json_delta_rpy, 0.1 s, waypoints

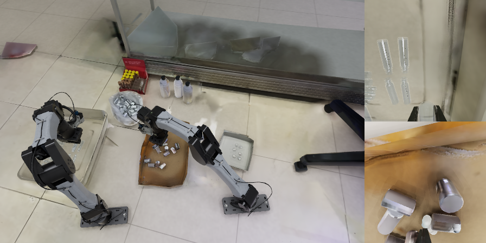R 329 52 41, 0 1 -100, 87 -48 0, 0. L 329 445 118, 2 1 -100, -21 -98 -1, 16. Camera -143 -40 989, 52 -2 -85, -8 -100 -2

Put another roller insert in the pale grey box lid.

{"right": {"position": {"x": 0.8, "y": -0.1, "z": -1.6}, "rotation": {"roll": -0.4, "pitch": 0.2, "yaw": 0.1}}, "left": {"position": {"x": 2.5, "y": 0.6, "z": -8.2}, "rotation": {"roll": -0.7, "pitch": 0.4, "yaw": 0.0}, "grip": 0.09}}
